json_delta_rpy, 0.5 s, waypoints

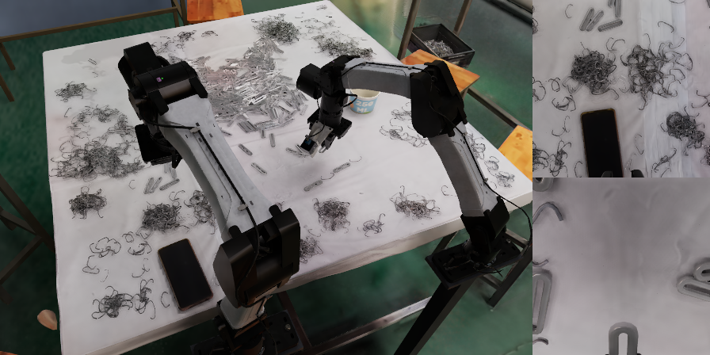R 427 -107 56, 5 -4 -100, 86 51 3, 12. L 272 316 314, 47 -2 -88, -3 -100 1, 12. Camera -293 356 847, 62 -25 -74, -36 -93 0

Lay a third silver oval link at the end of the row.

{"right": {"position": {"x": -13.7, "y": -112.5, "z": 7.2}, "rotation": {"roll": 0.7, "pitch": -2.2, "yaw": -14.6}, "grip": 0.07}, "left": {"position": {"x": 0.1, "y": 0.0, "z": 0.2}, "grip": 0.14}}
